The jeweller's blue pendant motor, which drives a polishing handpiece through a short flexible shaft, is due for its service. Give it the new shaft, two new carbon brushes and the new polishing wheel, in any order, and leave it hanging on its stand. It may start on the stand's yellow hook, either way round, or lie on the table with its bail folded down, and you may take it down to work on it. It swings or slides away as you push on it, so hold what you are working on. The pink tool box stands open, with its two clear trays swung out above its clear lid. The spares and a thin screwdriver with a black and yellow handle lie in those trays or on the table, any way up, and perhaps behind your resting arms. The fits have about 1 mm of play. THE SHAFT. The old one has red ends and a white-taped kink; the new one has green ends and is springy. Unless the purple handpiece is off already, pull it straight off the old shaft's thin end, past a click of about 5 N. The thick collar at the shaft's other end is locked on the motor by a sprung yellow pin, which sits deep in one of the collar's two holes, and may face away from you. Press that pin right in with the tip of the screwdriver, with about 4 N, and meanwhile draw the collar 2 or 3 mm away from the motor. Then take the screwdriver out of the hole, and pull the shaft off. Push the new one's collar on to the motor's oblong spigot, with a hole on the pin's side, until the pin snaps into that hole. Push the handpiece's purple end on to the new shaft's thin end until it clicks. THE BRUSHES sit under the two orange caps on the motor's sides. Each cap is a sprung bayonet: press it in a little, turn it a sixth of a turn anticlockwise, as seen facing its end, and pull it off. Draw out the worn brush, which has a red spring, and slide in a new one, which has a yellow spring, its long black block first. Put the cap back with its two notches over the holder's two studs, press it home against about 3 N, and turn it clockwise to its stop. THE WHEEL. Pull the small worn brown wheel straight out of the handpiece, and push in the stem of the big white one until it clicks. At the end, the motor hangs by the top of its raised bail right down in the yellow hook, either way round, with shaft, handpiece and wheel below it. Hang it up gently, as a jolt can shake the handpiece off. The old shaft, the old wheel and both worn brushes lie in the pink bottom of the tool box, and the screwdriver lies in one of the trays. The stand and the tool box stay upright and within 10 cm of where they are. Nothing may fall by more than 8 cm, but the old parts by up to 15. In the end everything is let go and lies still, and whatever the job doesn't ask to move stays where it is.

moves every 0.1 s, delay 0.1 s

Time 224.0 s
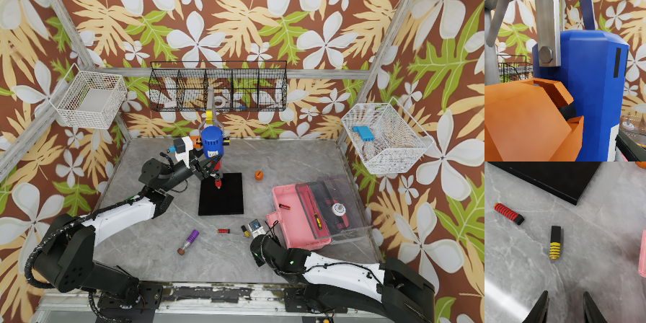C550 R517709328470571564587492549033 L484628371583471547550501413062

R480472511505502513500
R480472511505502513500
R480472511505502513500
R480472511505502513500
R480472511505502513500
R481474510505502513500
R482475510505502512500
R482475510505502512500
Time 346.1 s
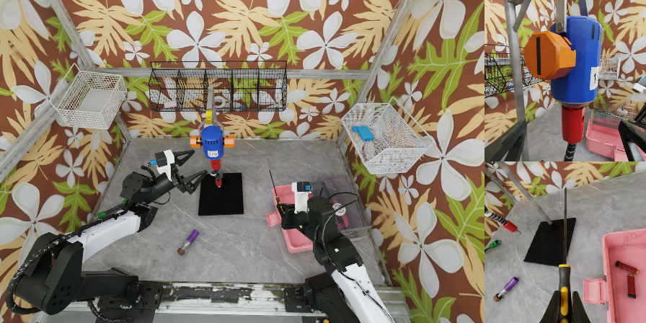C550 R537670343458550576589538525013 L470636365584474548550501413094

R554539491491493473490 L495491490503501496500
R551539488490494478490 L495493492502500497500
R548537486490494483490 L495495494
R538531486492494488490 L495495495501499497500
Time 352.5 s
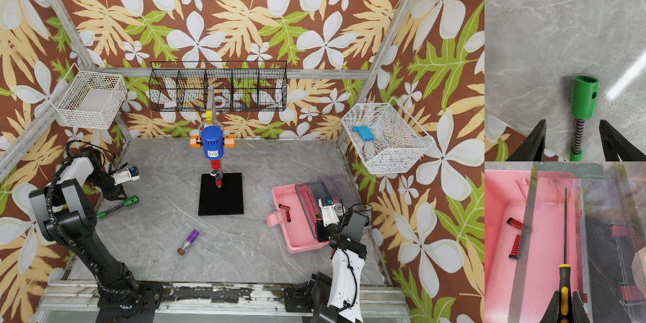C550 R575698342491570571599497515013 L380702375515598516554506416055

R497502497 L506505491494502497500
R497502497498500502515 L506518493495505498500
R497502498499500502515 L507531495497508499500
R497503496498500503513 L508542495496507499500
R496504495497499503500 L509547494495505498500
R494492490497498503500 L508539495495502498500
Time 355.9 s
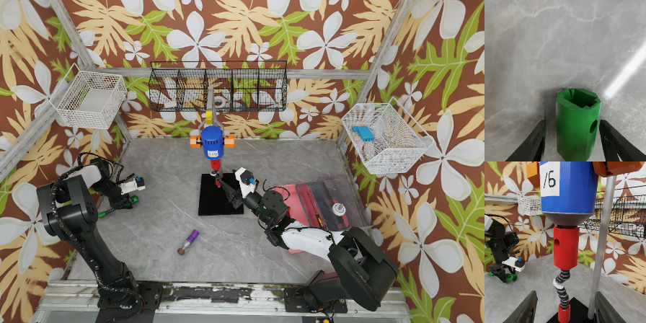C550 R490651361430485570571498571055 L382716372517598511550501413055

R502494498502501502500 L502501500
R501496498 L502501500
R501496498 L502501500
R502495498 L502502500
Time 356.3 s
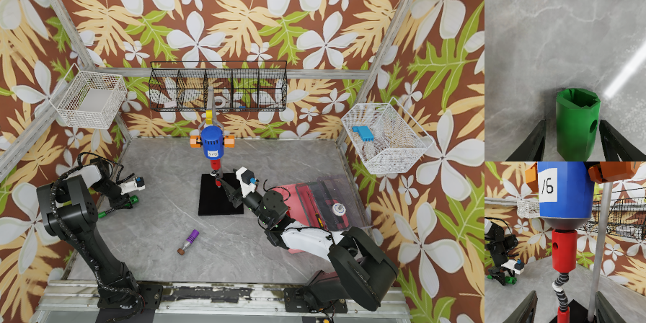C550 R490650361431484570571498570055 L382716372517598511550501413055

R502494498502500502500 L502501500
R502494498502501502500 L502501500
R502494499502501502500 L502500500
R502494499502501502500 L502500501
R502494499503501502500 L502500500
R502493499503501502500 L502500500
R502493499503501502500
R502493499503501502500 L502500500
R502493499503501502500 L502500501
R502493499503501502500
R502493499502501502500
R502493499502501502500
R502494498502501502500
R502494498502500502500
R495484502504498507500 L501500500500500500465
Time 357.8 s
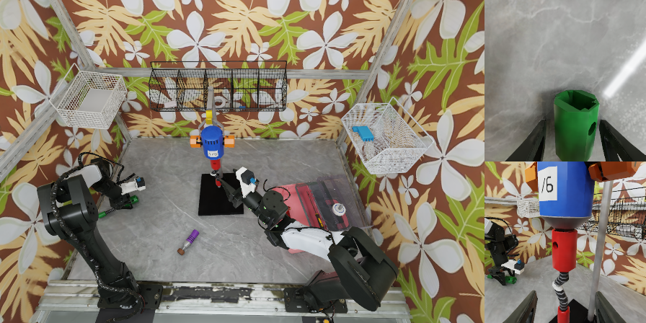C550 R490650361431484570571498570055 L382716372517598510550500413055

R488473506505496511500 L501500500500500500465
R480473513504496511500 L501500499500500500481
R476474517503496510500 L501500498499500499489
R475486518500498505500 L502489496498500499489
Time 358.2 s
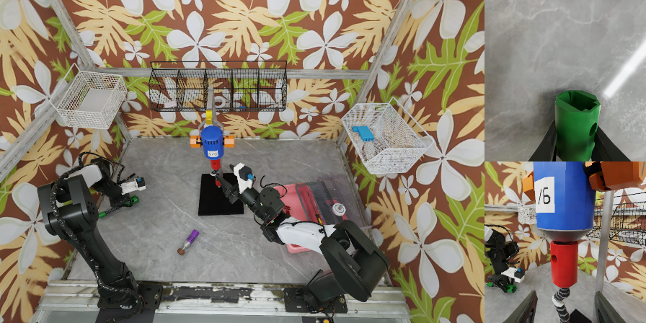C550 R488648364430480569570500571055 L383716372517598510549500413032

R477497518497499501500 L502479495498500499489
R484501514496500500500 L502478496
R488502511497500499500 L502476496
R491501509 L502474496
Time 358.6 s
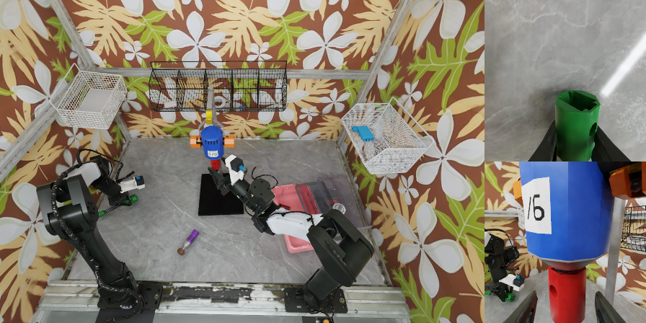C550 R481644370430477568569502572055 L383713372518598508549498413032

R492500508 L501472497
R493500507 L500473499503499501490
R495501505 L500474500504499502490
R496501503 L499476501504499502490
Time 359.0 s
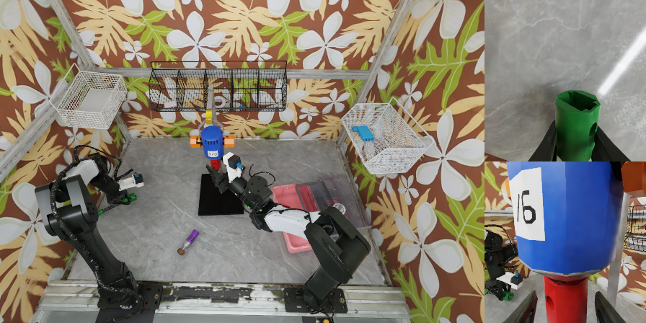C550 R479644372430478568569502572055 L383709371519598506549495413032

R497501502 L498477503504499502490
R497501501 L498483504504499502490
R498502501499499499500 L498489503504499502490
R498503500 L499493501503499501490
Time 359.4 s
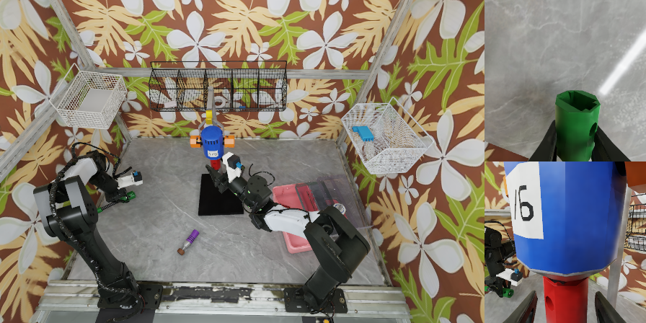C550 R479645372430479568569502572055 L383707372519598507549497413032

R498502501 L499493501503499501490
R499502501 L499493501503499501490
R499502501 L499493501503499501490
R499502501 L499493501503499501490
R499502501 L499493501503499501490
R499502501 L500494501503500501490
R499502501 L500496500
hold
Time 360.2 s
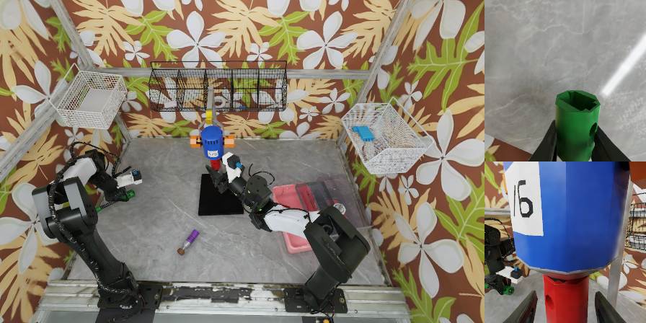C550 R478645372429480568569502572055 L383705373517598509549500413032

L500502499
L501502498
L501502498
L501502498
L500501499
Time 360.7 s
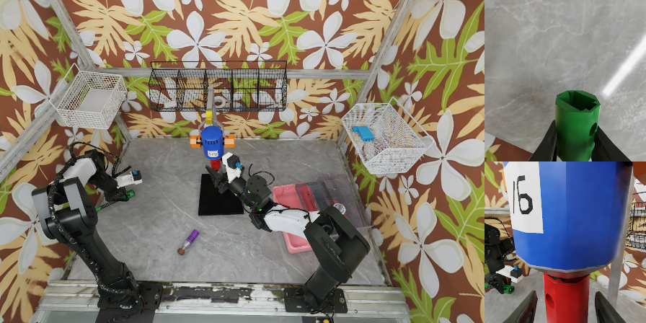C550 R478645372429480568569502573055 L383705373517598510549500413032

hold
R500499501500500500465
R500499501500500500465
R500499501500500501480
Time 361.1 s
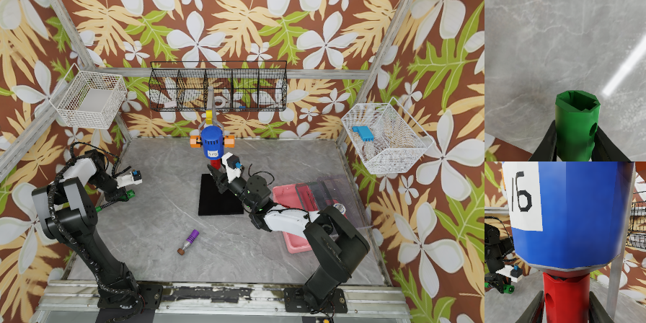C550 R478646372429480568569502573036 L383705373517598510549500413032

R500498501500500501489
R501498501500501501489
R501498500500501501489
R501497500
R501497500
R500507500
R500515500499500499490
R500521500
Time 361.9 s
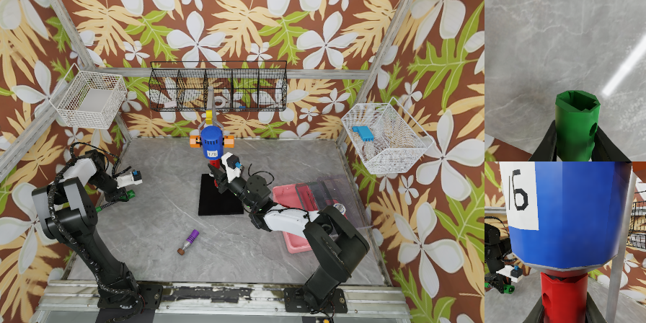C550 R478646372429480567569502573032 L383705372518598510549500413032

R500524499497500498490
R501526499497500498490
R502526498
R503520497500501500490
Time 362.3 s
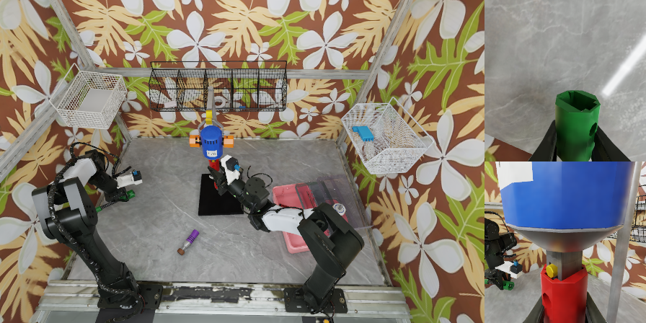C550 R477650373428481567568502573032 L383705372518598510549500413032

R504510496503501503490
R505502495505501505490
R505496495505501505490
R504490496505501505490
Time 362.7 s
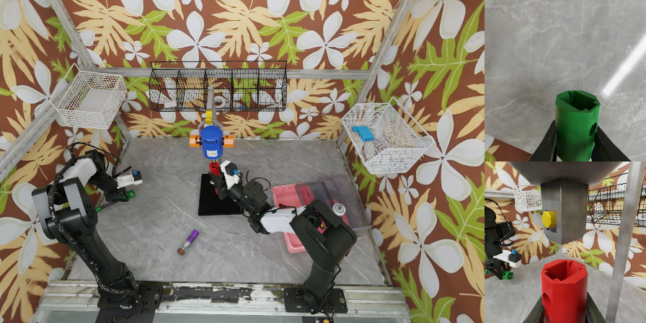C550 R477658373428486568568502573032 L383705372518598510549500413032

R504485496504501505490
R503486497504500504490
R503488497504500504490
R503488497504500504490
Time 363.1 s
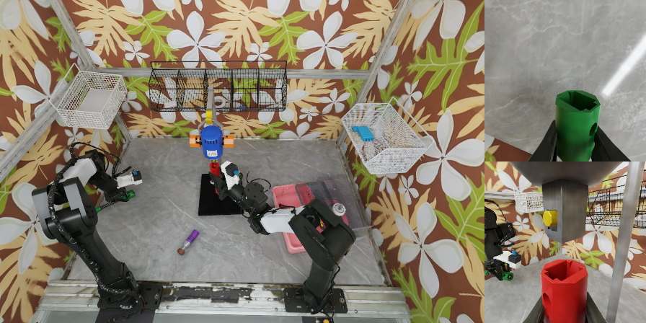C550 R477658373428484568568502573032 L383705372518598510549500413032

R504488497504501504490
R504488497503501504490
R504488497503501504490
R503488497503501504490
R503488497504501504490
R503488497504501504490
R503488497504500504490
R503488497503500504490
R503488497503500504490
R504488497503501504490
R513486488504500505490
R522483478505499506490
R529487472504499505490
R531485471503499505490
R528496480495500499490
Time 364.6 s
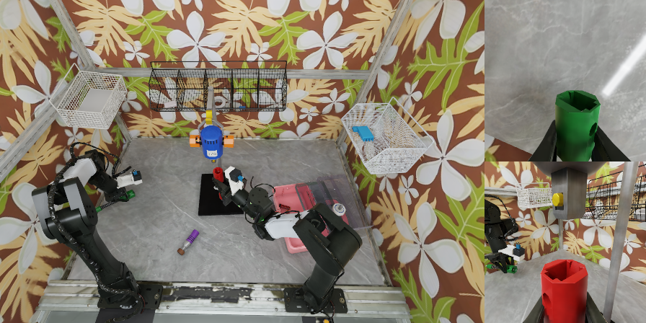C550 R481661368427487567568503574032 L383705372518598510549500413032

R526513489485501493490
R526515499479502490490
R527516504476503489490
R529521504473505488490
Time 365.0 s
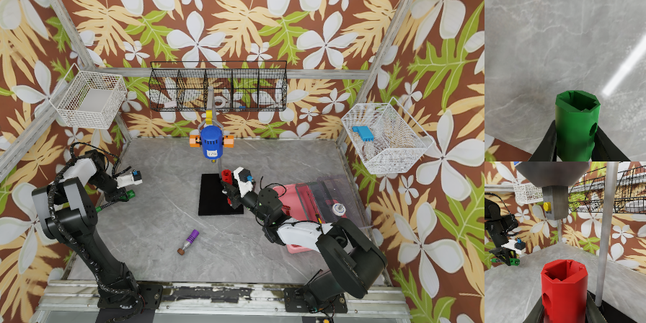C550 R488660365428494569569506572032 L383705372518598510549500413032

R530522503472506488490
R532524499471507488490
R535528497469508488490
R539529495468510487490
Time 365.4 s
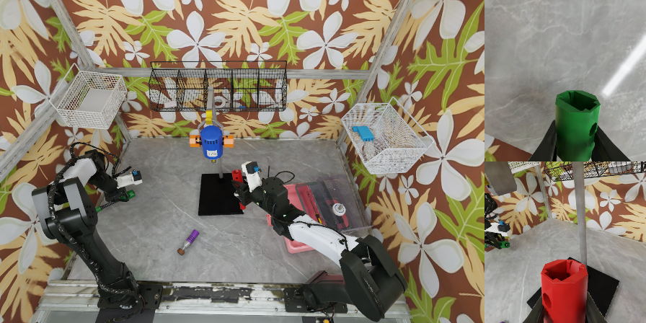C550 R499666367435524572576517563032 L383705372518598510549500413032

R542528493467512487490
R546531490466514486490
R548534488466515485490
R548532486468514484490
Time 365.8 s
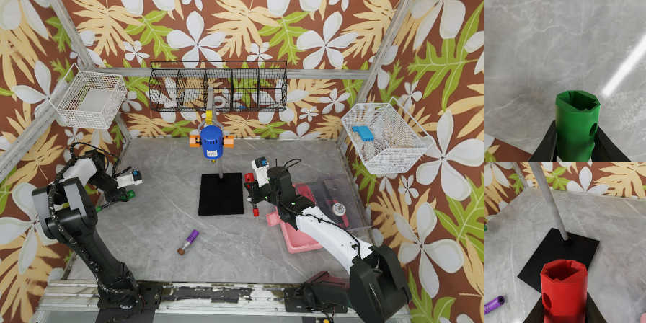C550 R511673367448553567585525546032 L383705372518598510549500413032

R546530484470513483490
R547530482472509480490
R549530480474506478490
R550530479474504477490
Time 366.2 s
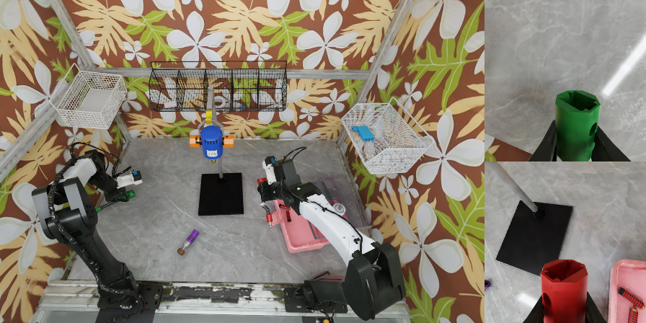C550 R522678366463573557592524530032 L383705372518598510549500413032

R549529478474503477490
R548528477474502479490
R548527476474501480490
R546525477475500481490
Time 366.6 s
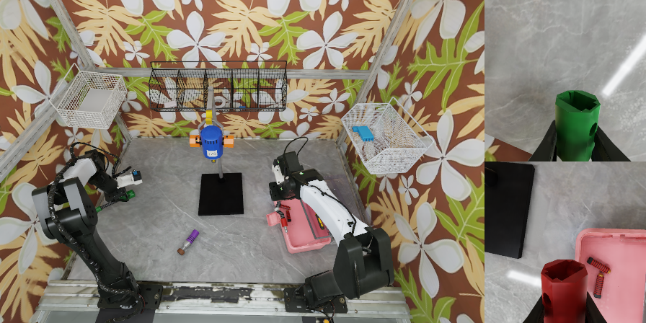C550 R537686363483592536598511519032 L383705372518598510549500413032

R542523478475499483490
R532517481480498487490
R525513483484499490490
R513505493494499495490
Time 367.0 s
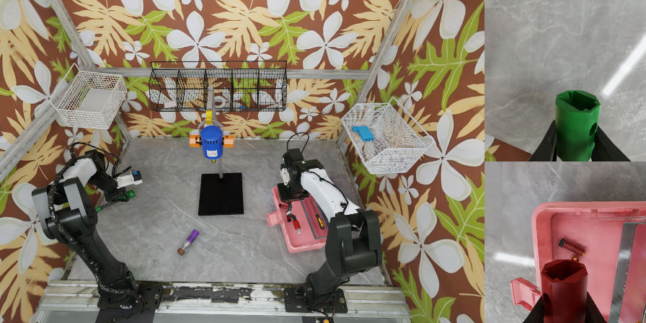C550 R547692361494598518599503515032 L383705372518598510549500413032

R504500504502499499490
R501499505504499500490
R502499503
R503500498
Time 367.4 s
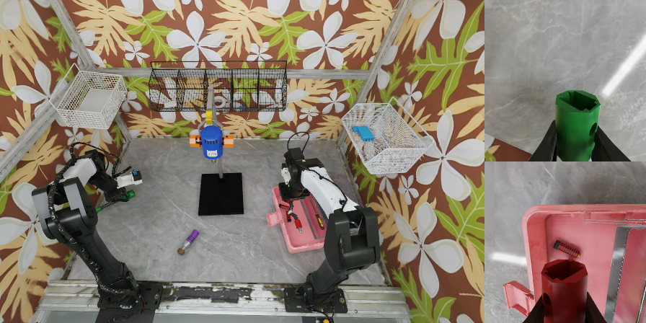C550 R549693363496598518599501515032 L383705372518598510549500413032

R504501494
R504501492
R504502492498499498490
R504502492498499498490
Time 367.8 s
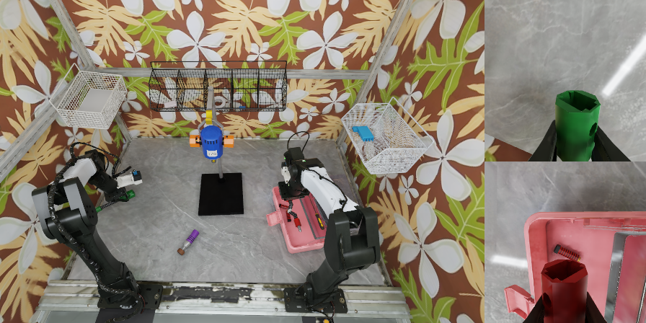C550 R548693364496598520599501515032 L383705372518598510549500413032

R504502491497499498490
R504502491497499498490
R504502491497499498490
R504502491497499498490
R504502491497499498490
R504502491497499498490
R504502492
R503501493
R502501495
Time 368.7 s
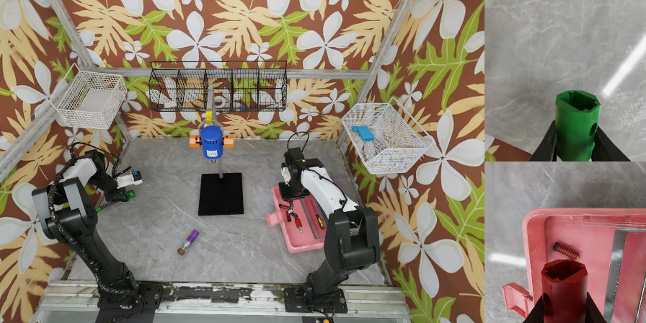C550 R549693363497598518599500516032 L383705372518598510549500413032

R501501496
R501500497
R501501497
R500515502502500501490 L511496507506496498490
R500529508504500501490 L523492515512492497490
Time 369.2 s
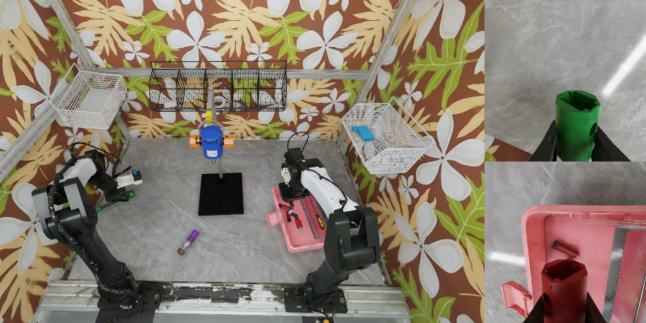C550 R549694362497598518599500516032 L383705372518598510549500413032

R500542508503500501490 L539486520517490495490
R499545510504500501490 L550479526521490493490
R499540509502500501490 L556475530525490491490
R500534504501500500490 L558473531526490490490
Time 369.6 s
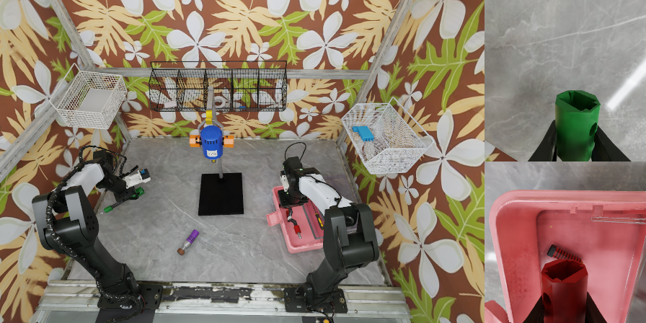C550 R550705361497599517599500517032 L396701374521595524553510416032

R500520506 L562469533529492487490
R499510506 L565464535531493485490
R499505506 L564461532531495482490
R500505504 L562457531531496480490
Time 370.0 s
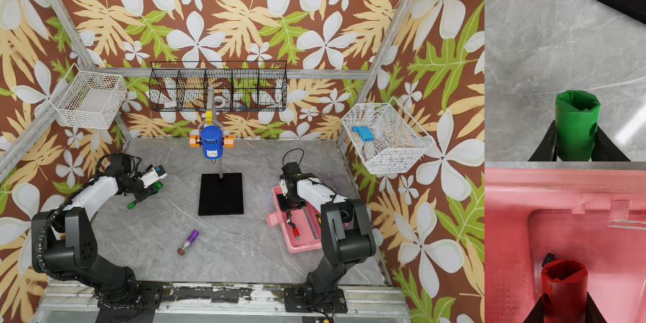C550 R550711362497598518599500517032 L417695377529584545557522421032

R500504503501501501514 L558456528530497479490
R500502503501501501514 L556454526530497478490
R500501500500501500511 L553452523529498478490
R500501498498501500500 L550450521528498477490
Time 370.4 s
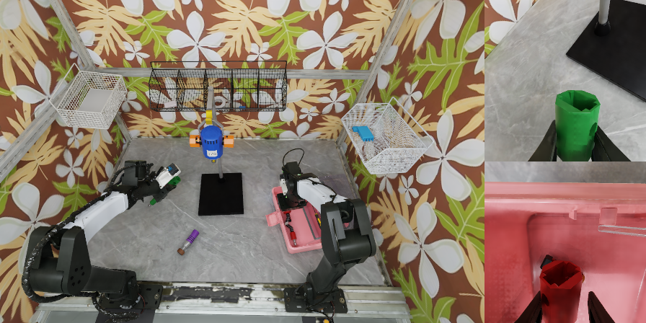C550 R550711362498598519599499516042 L437688379543566561561528426032

R501489494497501500500 L545447519528498477490
R501477490495501500500 L541446517527497476490
R501462490496500500500 L538449514525497476490
R500450491 L537451513523497475490
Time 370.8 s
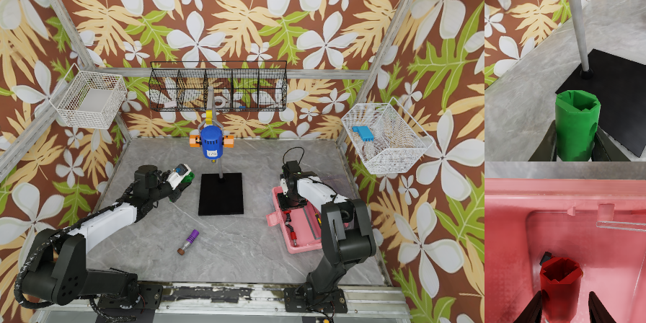C550 R550708361498599516599499516044 L452681378556546569565528429032

R500449494 L536450509522497473490
R500455494499500501500 L535450507521498472490
R500469494499500501500 L532450503519498471490
R500478495 L530448501519498470490
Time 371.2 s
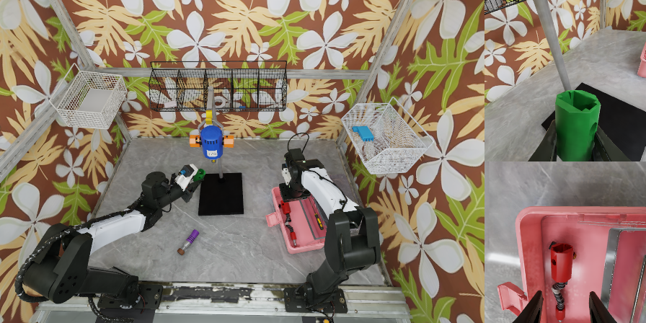C550 R550693362498598518599499516044 L465674377565524572569522431032

R500487496 L527446498518499468490
R499491498 L525447496517499467490
R499497498 L521451494515499468490
R499499499 L518453493513499469490
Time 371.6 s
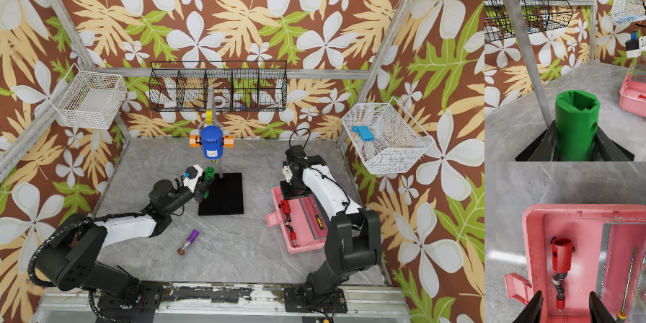C550 R550689362498598517599499517044 L476666373571503570570511429032

L512450497512499474490
R499500500 L507447502511498478490
R499501501 L500448505509497484490
R499502502 L498449505507496489490
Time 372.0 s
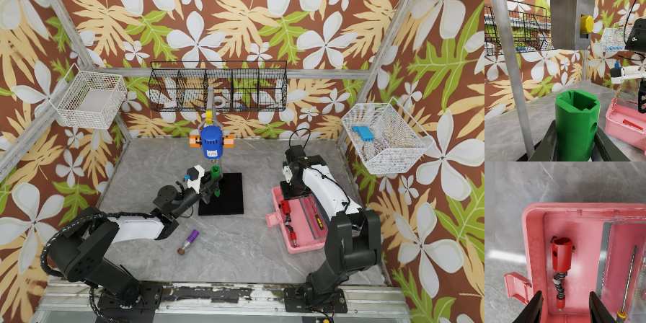C550 R550689361498599517599499517044 L482660371572488569569502428032

R499502502 L496458504506496491490
R499502502 L496466503506497492490
R499502502 L498475504505497493490
R499502503 L498482504504498495490
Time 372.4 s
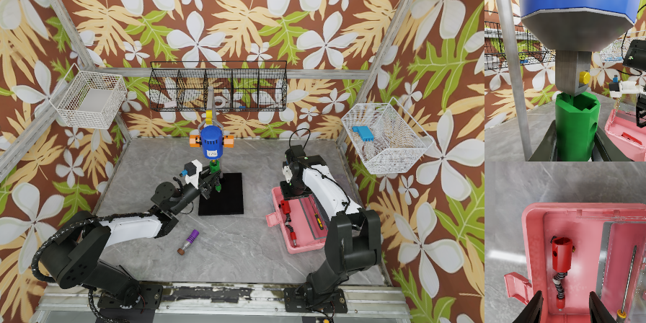C550 R550689361498599517599499517044 L482653371571484569570501428032

R499502503 L500493504502499498490
R499502502 L502504504499499500490
R499503502 L501501504
R499502502 L500497504
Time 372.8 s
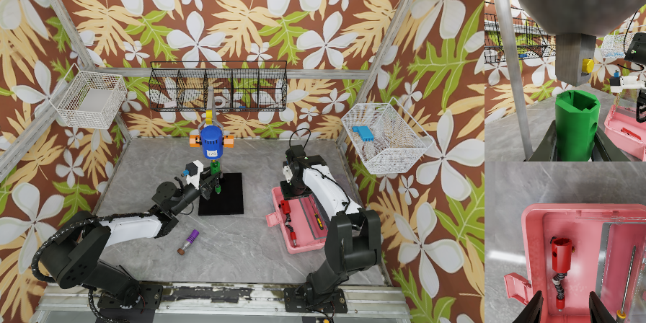C550 R550689362498598517599499516044 L482656371571489569570500428032

R499503502 L500493504503499497490
R499503501 L500491503504499497490
R499503501 L500490503504499496490
R499503501 L500490503504498496490
